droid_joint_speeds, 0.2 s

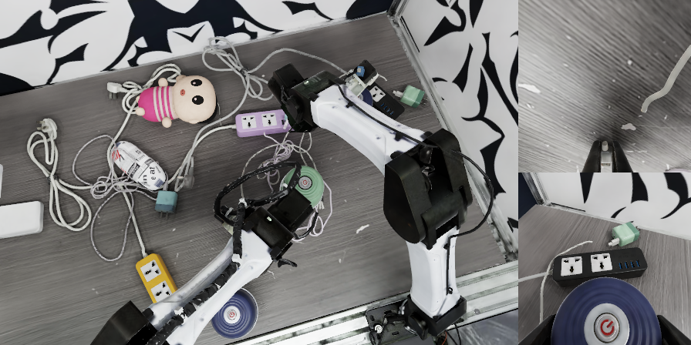R joints 18 130 102 -61 58 87, 464 -314 98, 26 -80 -54, -95 -32 2, 82. L joints -58 123 89 -56 0 -95, 210 -35 13, 0 1 -100, 61 -79 -1, 10. Camera 147 -4 772, 30 -9 -95, -26 -96 1

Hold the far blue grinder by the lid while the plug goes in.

[0.06, -0.41, -0.15, -0.07, 0.00, -0.21, 0.54, 0.03, -0.16, 0.13, -0.29, 0.00, 0.05, 1.00]
